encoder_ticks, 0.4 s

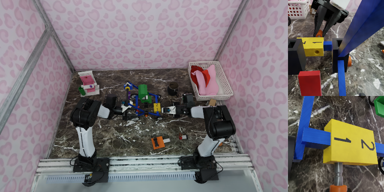R joints 7 97 38 5 -41 -81, 332 -150 45, 35 71 -61, 87 -1 49, 16. L joints -16 115 44 34 73 34, 303 49 71, -4 -98 -18, -100 3 6, 53. Camera -178 11 986, 55 -1 -83, -2 -100 0
2127,3155,2482,2106,1579,1125,16,1862,3361,2544,2430,2875,2439,53

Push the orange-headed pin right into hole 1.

2155,3159,2480,2139,1597,1156,0,1862,3359,2544,2442,2867,2463,48
